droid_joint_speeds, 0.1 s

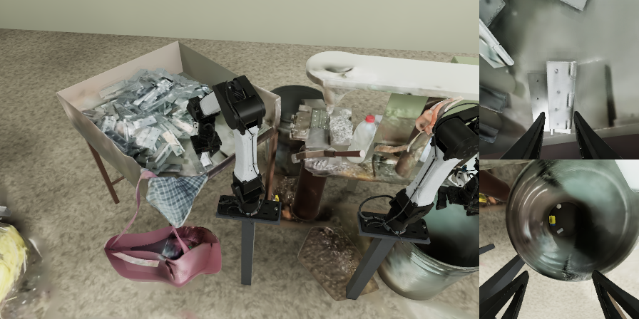R joints -69 91 40 -37 -7 -63, 106 -448 -3, 14 -1 -99, -11 -99 -1, 94. L joints 41 93 50 -40 -4 10, 208 425 22, 5 13 -99, 51 -86 -9, 44. Camera -635 168 909, 68 10 -72, 15 -99 0

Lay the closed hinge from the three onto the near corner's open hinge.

[0.00, 0.00, 0.00, 0.00, 0.00, 0.00, 0.00, -0.20, -0.01, 0.43, -0.40, 0.13, 0.37, 0.48]
